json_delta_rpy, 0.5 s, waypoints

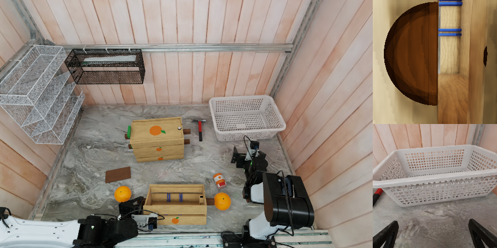R 366 -346 99, 97 -6 -24, -7 -100 -3, 94. L 143 110 79, 78 -38 -50, -54 1 -84, 24. Camera -119 -62 882, 63 -1 -77, -2 -100 0

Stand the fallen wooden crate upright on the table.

{"right": {"position": {"x": 0.0, "y": 0.0, "z": 0.1}}, "left": {"position": {"x": 9.5, "y": 5.4, "z": -0.7}, "rotation": {"roll": -1.6, "pitch": -3.9, "yaw": 3.8}, "grip": 0.00}}
